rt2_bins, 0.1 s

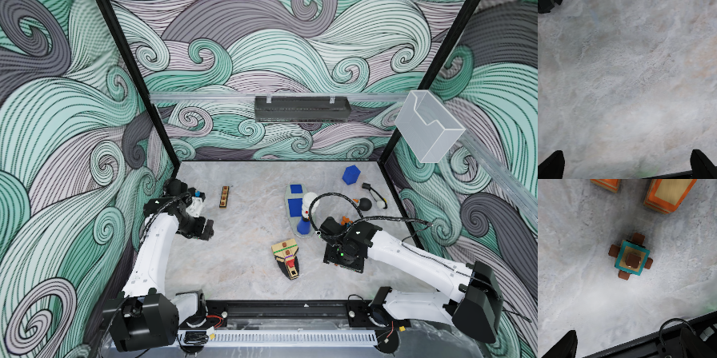R 144 -189 101, 13 -11 -99, -33 -94 6, 77. L 228 314 169, 25 -5 -97, -17 -98 0, 98. Camera -138 68 869, 66 -1 -75, 0 -100 0

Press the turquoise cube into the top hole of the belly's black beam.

0 131 127 127 129 125 115 56 128 128 128 128 128 128 0
